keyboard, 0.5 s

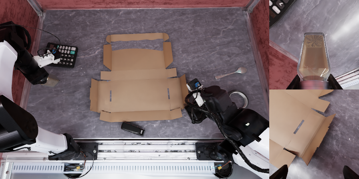R 230 674 175, -19 83 53, 84 -15 53, 85. L -389 640 263, -13 99 -4, 69 6 -72, 46. Camera 786, -1 95 31, 100 2 0

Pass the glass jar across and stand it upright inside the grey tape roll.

R> a38 r11 w2 i8 q2 j2 L> d52 r4 w29 i3 q12 l5 x46
